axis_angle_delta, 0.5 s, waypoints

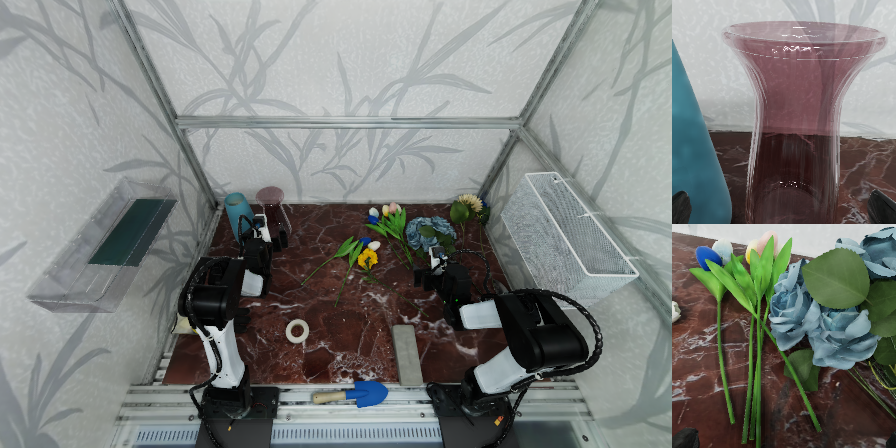R 382 -267 80, 91 7 -42, 13 -98 12, 94. L 499 285 141, 99 6 -10, 6 -100 2, 95. Camera -104 56 882, 64 -1 -77, -1 -100 0

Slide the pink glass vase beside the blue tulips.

left position: 1.6 -1.0 1.4; rotation: 0.18 -0.96 -0.20 3.9
